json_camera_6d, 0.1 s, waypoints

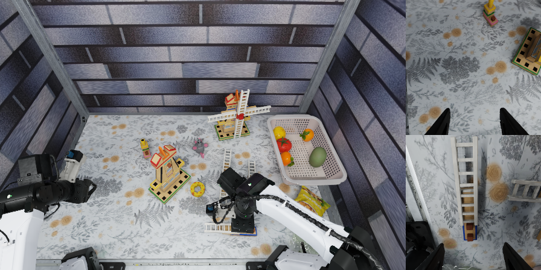R 122 290 763, -3 63 78, 6 -78 63, 66. L -382 164 726, 10 9 99, 99 13 -11, 57. Camera 874, 0 -64 -77
{"right": {"position": [0.122, 0.290, 0.763], "rotation": [-0.998, -0.068, 0.017, 0.063, -0.776, 0.627], "gripper": 0.066}, "left": {"position": [-0.382, 0.164, 0.726], "rotation": [0.142, -0.987, 0.072, 0.985, 0.134, -0.108], "gripper": 0.057}}

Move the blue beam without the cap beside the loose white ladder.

{"right": {"position": [0.126, 0.298, 0.766], "rotation": [-0.999, -0.036, 0.027, 0.046, -0.771, 0.635], "gripper": 0.066}, "left": {"position": [-0.382, 0.169, 0.731], "rotation": [0.154, -0.985, 0.082, 0.982, 0.143, -0.127], "gripper": 0.057}}
